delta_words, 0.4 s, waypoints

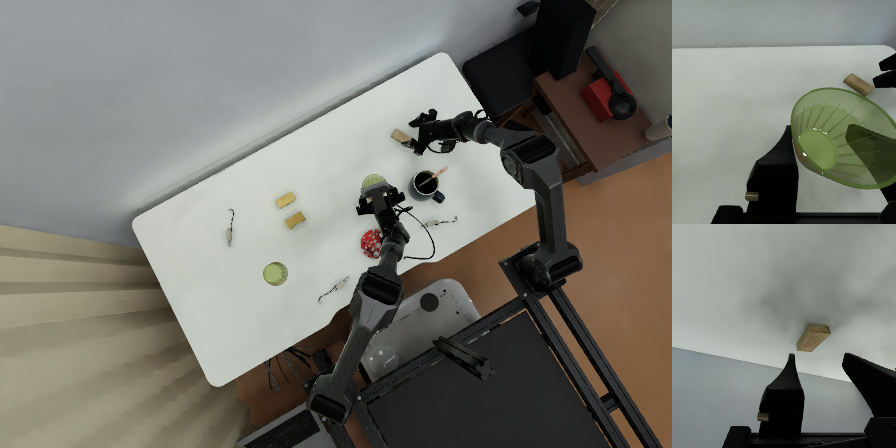R 229 1205 458, -54 82 20, -35 0 -94, 62. L 117 1201 285, -18 60 78, 95 -11 30, 66. Camera 1258, 0 99 15, 100 0 0

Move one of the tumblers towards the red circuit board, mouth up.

R close 1 L right 6 up 2 away 13 tipaway 3 cw 2 tipleft 5 close 41
